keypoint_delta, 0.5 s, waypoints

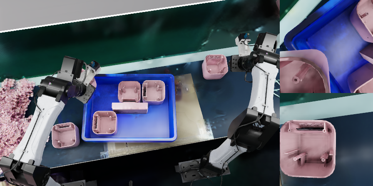R 398 890 426, -9 91 41, 100 8 5, 25. L -203 856 299, 17 94 31, 81 4 -58, 5. Camera 1051, 0 95 31, 100 0 0

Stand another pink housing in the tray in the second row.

R500500500495500500504500500 L696488391444492545444491518
